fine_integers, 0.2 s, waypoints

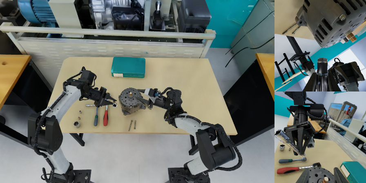R 351 -49 252, 37 93 3, 88 -36 30, 37. L 345 83 188, -3 -82 -57, 73 -41 55, 17. Camera -99 -23 948, 56 -2 -83, -2 -100 1
35051,-4865,25158,-13473,-12590,-17100,3687,34541,8298,18760,20476,8600,-4921,1683

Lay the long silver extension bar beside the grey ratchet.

36065,-7067,23684,-16212,-11641,-15999,6014,34030,11880,16509,22806,7472,-3387,0
